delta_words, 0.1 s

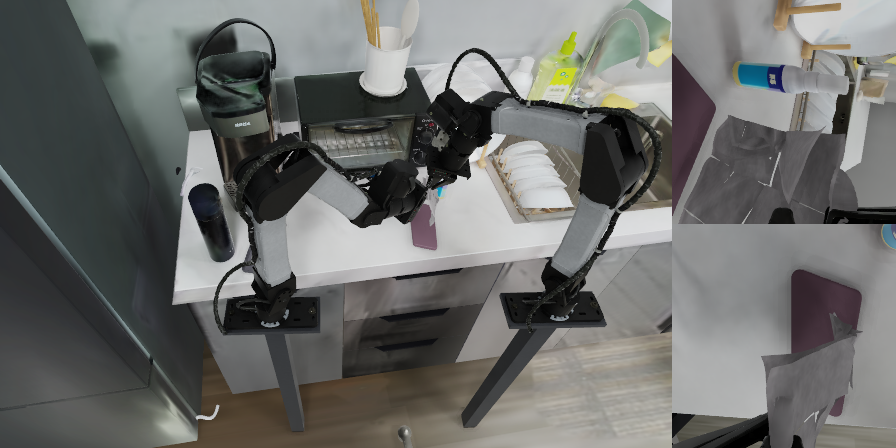R 225 754 751, -29 95 11, 96 29 -4, 8. L 208 778 742, 64 46 62, 39 -89 26, 0. Camera 902, 0 77 64, 100 0 0

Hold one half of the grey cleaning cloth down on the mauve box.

R left 2 near 2 tipnear 1 ccw 1 tipleft 2 close 4 L left 33 up 3 near 16 tipleft 1
